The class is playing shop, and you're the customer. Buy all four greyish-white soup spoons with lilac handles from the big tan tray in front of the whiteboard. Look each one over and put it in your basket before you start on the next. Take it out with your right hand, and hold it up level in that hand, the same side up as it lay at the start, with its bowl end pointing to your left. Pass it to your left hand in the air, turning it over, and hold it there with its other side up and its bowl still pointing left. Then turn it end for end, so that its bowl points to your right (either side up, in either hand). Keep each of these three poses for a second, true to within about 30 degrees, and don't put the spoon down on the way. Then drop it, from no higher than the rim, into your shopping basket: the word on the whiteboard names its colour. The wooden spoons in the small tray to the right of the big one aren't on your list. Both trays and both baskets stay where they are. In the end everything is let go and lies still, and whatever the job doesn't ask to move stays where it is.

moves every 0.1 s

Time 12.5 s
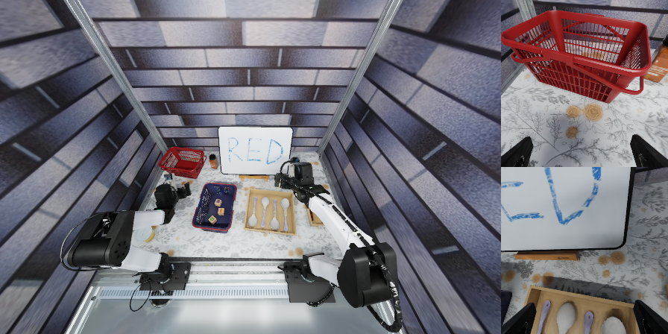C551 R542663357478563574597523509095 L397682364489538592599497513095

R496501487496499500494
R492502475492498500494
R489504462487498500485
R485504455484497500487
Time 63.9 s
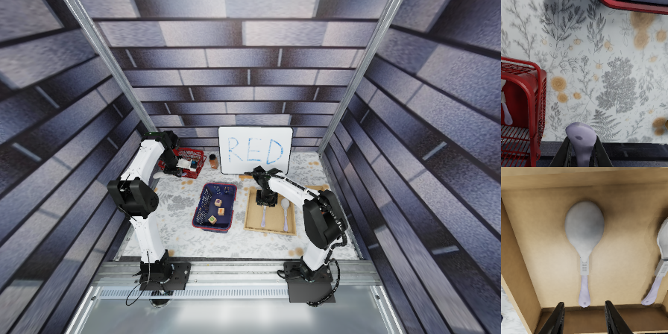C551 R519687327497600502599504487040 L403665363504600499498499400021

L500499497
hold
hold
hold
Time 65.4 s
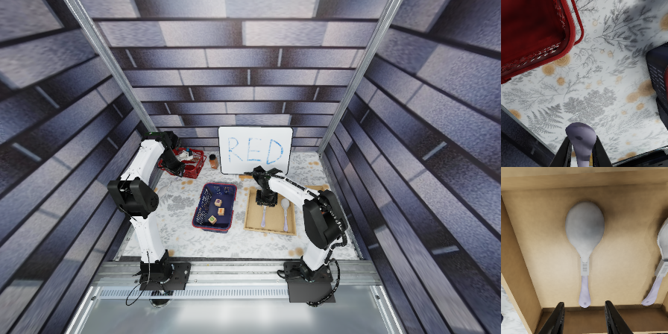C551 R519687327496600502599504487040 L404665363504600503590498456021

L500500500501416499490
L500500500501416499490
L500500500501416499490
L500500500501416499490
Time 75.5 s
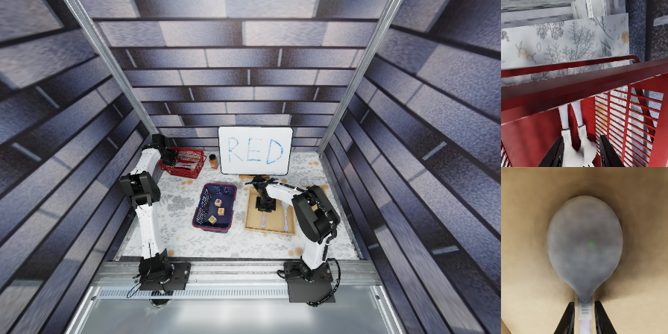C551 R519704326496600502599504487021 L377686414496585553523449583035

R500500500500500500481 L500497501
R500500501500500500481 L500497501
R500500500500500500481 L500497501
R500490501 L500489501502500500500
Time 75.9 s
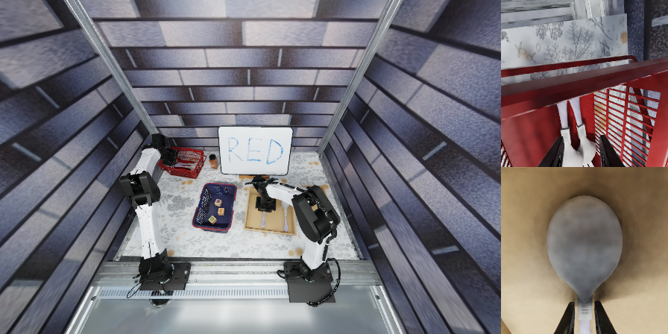C551 R519704326496600502599504487020 L377686414496585553523449583035

R500480502 L500482501503500501500
R499461504500499500490 L501469500505500501500
R497444507501498501490 L502459498506500501500
R495432508502492501490 L506456493505500501500
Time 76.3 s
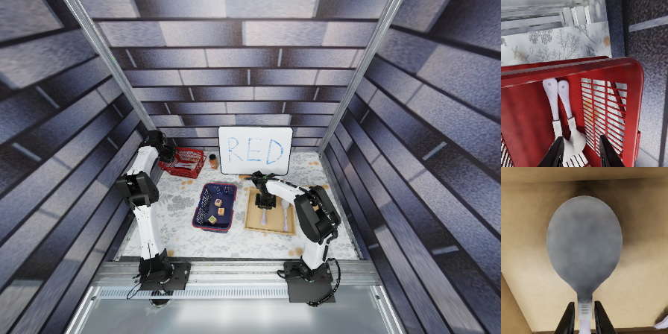C551 R519695328497600501599503489020 L377676414495581558524444579035

R495427503502487501490 L509458487
R495433498500482500490 L515470480497500499500
R495443493499480499490 L518483475493500498500
R497458490498483498490 L518497477491500498500
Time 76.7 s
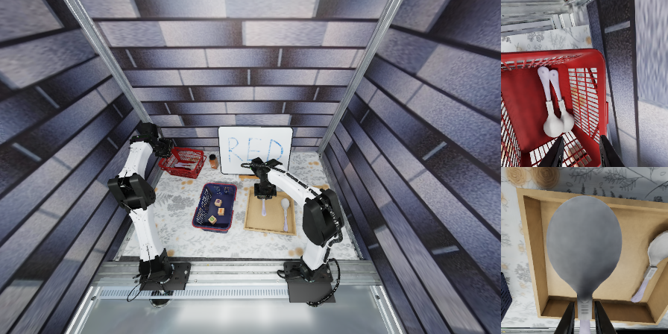C551 R516677332495600503600505503020 L380661410495579561524441577035

R498474489498474498490 L517503476491500498500
R500486490498468498490 L515507476491499499500
R500491493499465499490 L513509476492499499500
R498491497501468500490 L511508480493499500500
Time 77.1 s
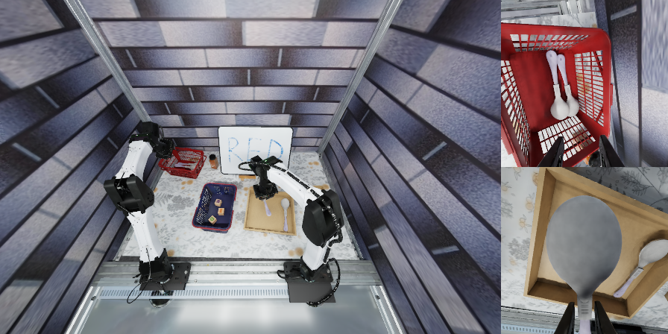C551 R518674331496600499596504529020 L385659404497582558524444580035

R497491499502475501490 L507509486494499500500
R496491500502475501490 L505511489495498501500
R496491500502474501490 L504514488495498501500
R496491500502473501490 L505514488495498501500
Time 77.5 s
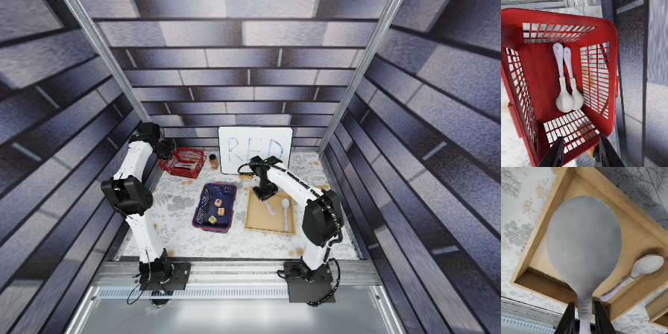C551 R518674331496600497588504548020 L387658401498583556523446581035

R496491500502473501490 L504509491497499501500
R496491501502472501490 L504506494
R496491501502475501490 L503507494
R496491501502461502490 L501509496
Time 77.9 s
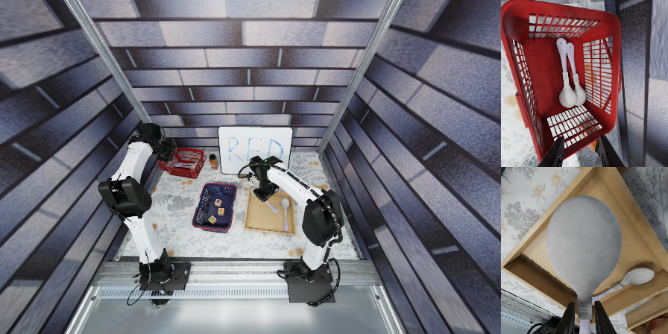C551 R518673332497600496570505571020 L389658398498583555523447581035

R495491501502447502490 L500510498
R496492501502435502490 L499511500
R496492501502429502490 L499511500
R496492501503446501490 L499511499
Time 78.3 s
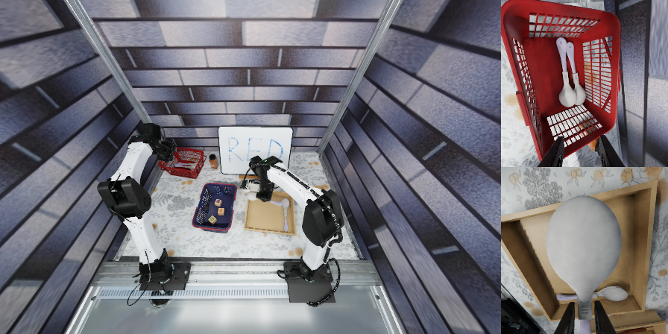C551 R517674334498600494522506597020 L389658398498583556523446581035

R496492501503466501490 L499512499
R496492501503482501490 L499511499
R496492501503490501490 L499508500
R496492501503494501490 L499504501
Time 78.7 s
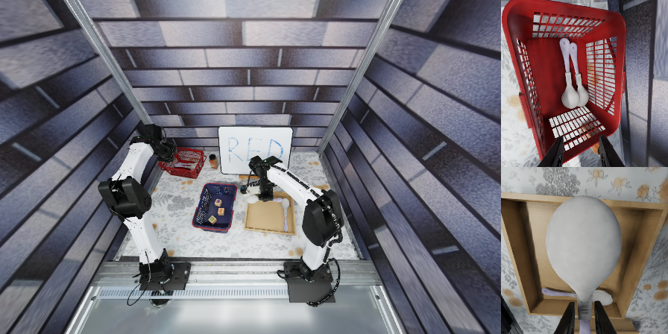C551 R517674335499600494502506600020 L389659397496584554523448582035

R496492501503496501490 L499504501
R496492501503498502490 L500504500
R497492502 L500504500
R498493502 L500504500
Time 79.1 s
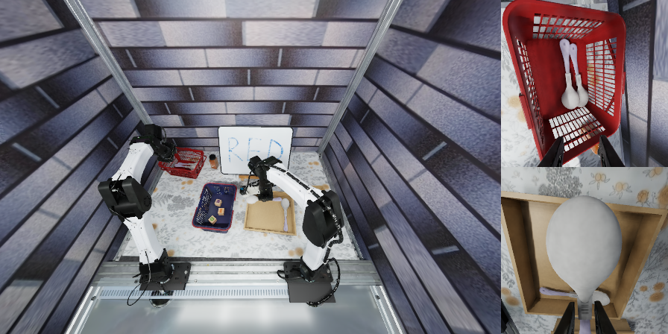C551 R516673335499600495498505600020 L389659397496584554523448582035

R499494502 L500504500
R499497501 L500504500
L500504500
L500504500
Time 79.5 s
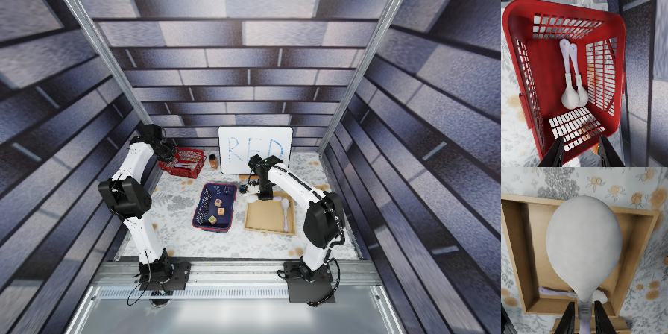C551 R515671336498600497498503600020 L389659397496584554523448582035

L500504500
L500504500
L500504500
L500503501
L500503501
L500502501
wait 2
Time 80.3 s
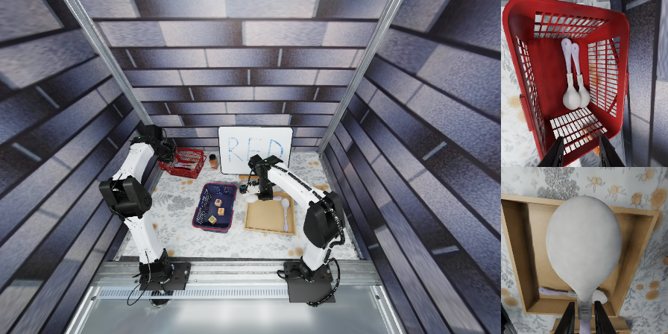C551 R515671336498600497498503600020 L389661397496584554523449583035

hold
hold
hold
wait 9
R496493499504495504490 L504491498506500495500
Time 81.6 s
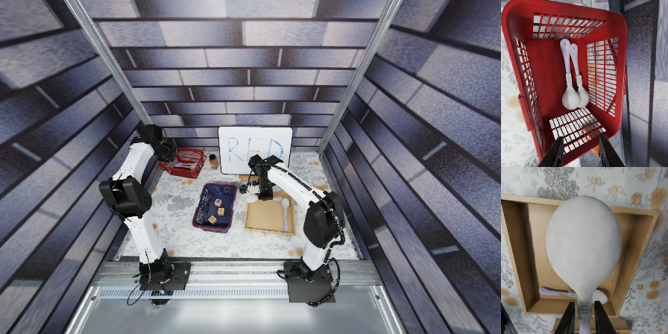C551 R515671336498600497498503600020 L389660398496584554523448582035

R491484499509490509490 L507481496511501490500
R486477499514486514490 L515473490516503486500
R484474498516483516490 L520457487522504484500
R482476499517482517490 L526448486526506484506
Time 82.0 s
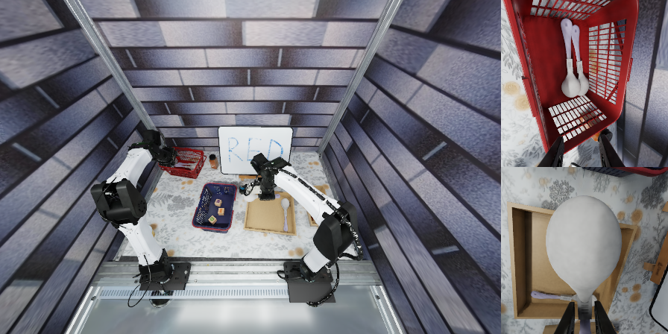C551 R512664335486599508488490599020 L394660393508580559517440578037

R481480500516481516490 L532447486527508485506
R484489502512485512490 L525458493522507489500
R484489503512486512490 L528466491519509489500
R483488503512486512490 L532470487518510489500
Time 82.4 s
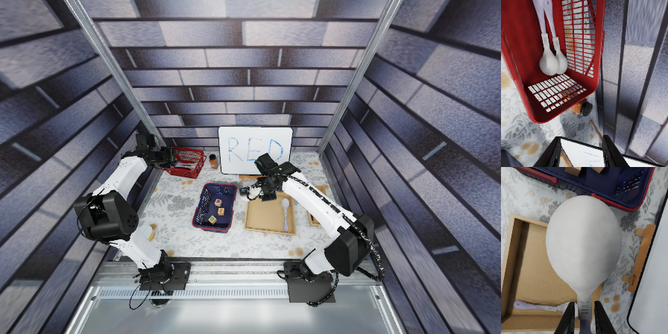C551 R508659335472595517478476595020 L401651388521567571513426566041

R486489502511487511490 L531475483516510490500
R485486503513486512490 L535470481517511490507
R484486503514486513490 L538466482519513491507
R486488503513487512490 L537470481517512491500
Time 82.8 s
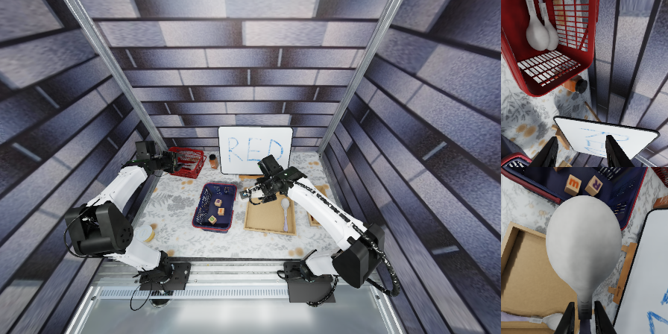C551 R503655335460589522469464588020 L411649382534557575511419557047

R485486504514487513490 L538472479516513491500
R484484505515486514490 L539473478517514491500
R486486505514488513490 L536475478515514492500
R485485505514487514490 L538475476515515491506
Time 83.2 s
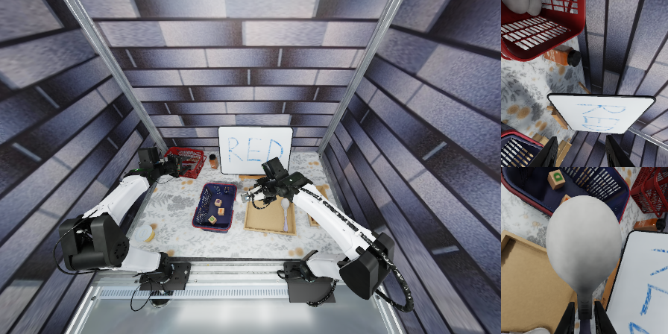C551 R499651334448582526464452580020 L422646375547547575511413548048

R484484505515487515490 L540474476516516491506
R486485505514488514490 L536477476515515492500
R485484505515487514490 L538477475515516492500
R484482505517486515490 L538477474515517492500
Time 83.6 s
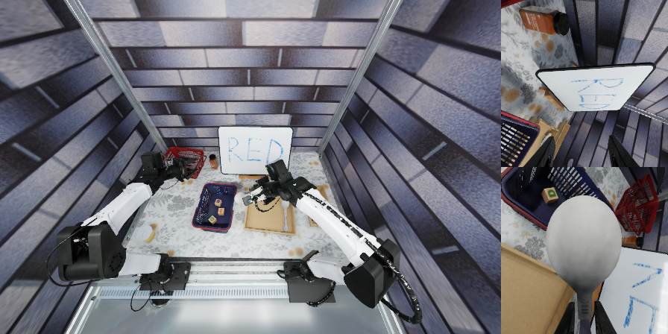C551 R495647334436572527462440570020 L433643369560537571510409540052

R486485504515488514490 L533479476514515493500
R486484504516487515490 L535479475514517492505
R484482504518486516490 L537479473514518492505
R487484504516488514490 L531481476513516493500
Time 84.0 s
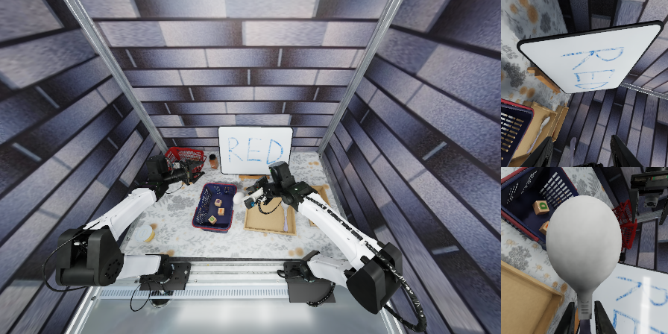C551 R491645334425561527462428559020 L444642362573528563509406532056

R485483503517486515490 L533480474513518492500
R485480503519485517490 L534480472514519492500
R488483502516488514490 L527482476512516494500
R487483501517487515490 L530484474512518493505
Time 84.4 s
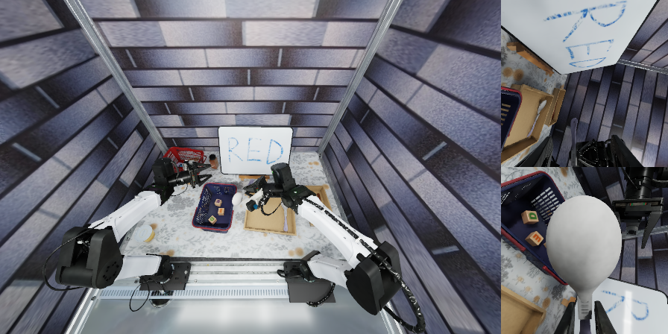C551 R487642334416549523466418546020 L453639356583519552507403524057

R486481501519486517490 L531484474513519493505
R485483500521484519490 L535488472513522492500
R484485500522483520490 L538492471512525492500
R483486501522482520490 L534493474512525492500
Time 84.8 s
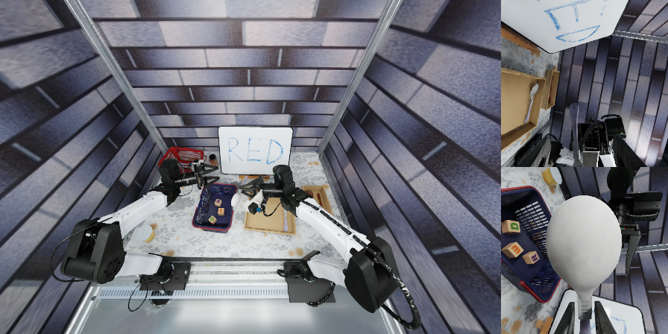C551 R482638332407532517474408529020 L464637350593509535504401515061

R484487501523482520490 L531493475513525492500
R486486500522483519490 L527491478513523493500
R489486498521485518490 L524488481513521494500
R492486497518488516490 L522485485513517494500
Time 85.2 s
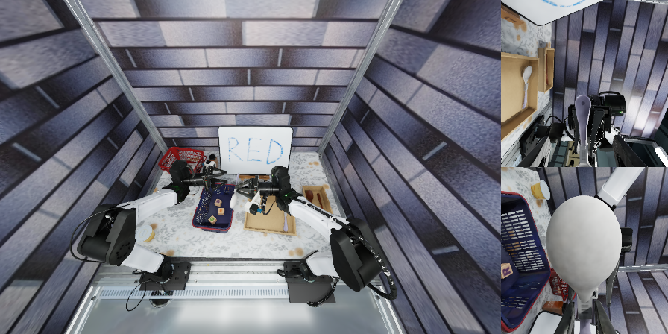C551 R477636332401514505486402510020 L473639345599503515501401510061

R495489497515490513490 L522483489513514495500
R498491498511494509490 L514485491511510496500
R500494499507497506490 L513487493508506497500
R502497500504499504490 L512489494507503498500
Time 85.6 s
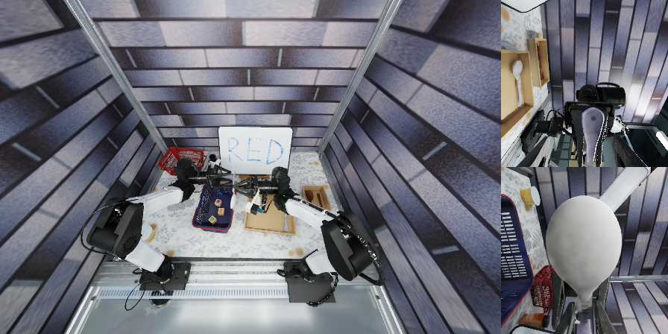C551 R476632330400506498494400500020 L479637343600500506499400504061

R502502501502500502490 L513491494506502498500
R502505502 L512492496505501498500
R502507503 L509493499505500498500
R502506503 L509493501505499499500
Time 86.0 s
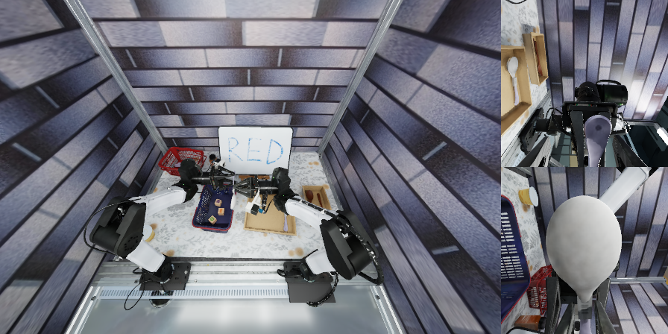C551 R476632330400505498495400499020 L482637341600499503499400504061

R502504503 L509492501505499499500
R501501502 L510492501505499499500
L506495501504499499500
L503497501503499499500
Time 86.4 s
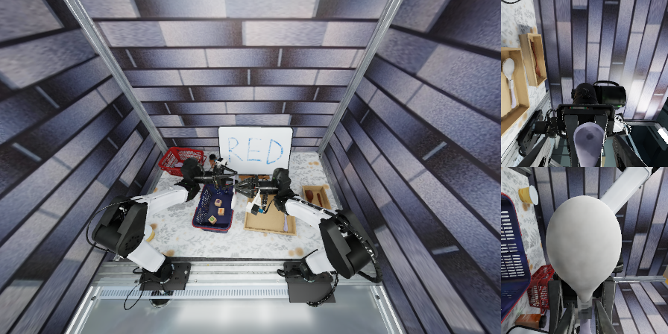C551 R476632331400504498496400498020 L485636342600499503499400503061

L501497500503499499500
L500496500504499499500
L500495499504499499500
L500495499504499499500
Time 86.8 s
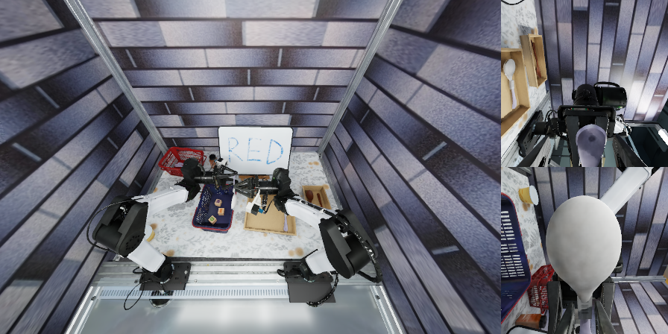C551 R476632331400504498496400498020 L485636342600499504499400503061

L500495499504500499500
L500495498504500499500
L500496498503500499500
L500496498
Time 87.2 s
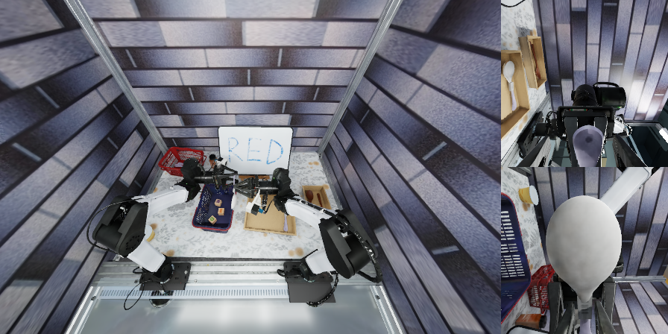C551 R476632331400504498496400498020 L485636342600498504498400501061

L500497498
L499498499
L499499499
hold
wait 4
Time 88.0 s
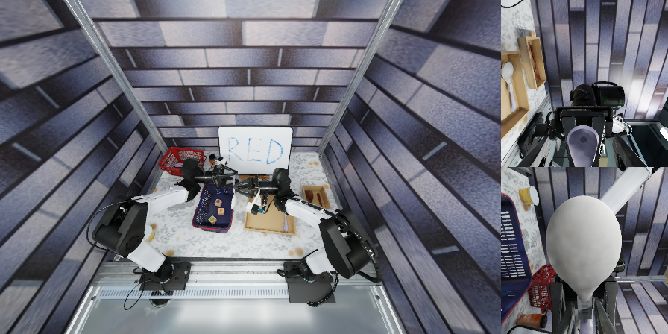C551 R476633331400504498496400499020 L485635342600498504498400500061

hold
hold
hold
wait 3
L500500500500500500460
